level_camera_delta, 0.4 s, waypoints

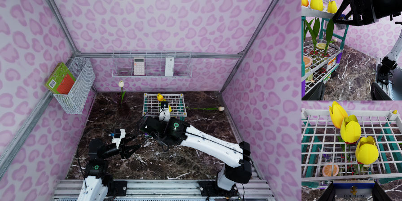R 64 580 354, 9 57 82, 100 -5 -8, 49. L -81 641 258, 93 2 35, 35 -27 -90, 63. Camera 886, -1 77 63, 100 1 0

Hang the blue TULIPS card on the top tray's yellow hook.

R502499499500500500514 L500500500500500500501
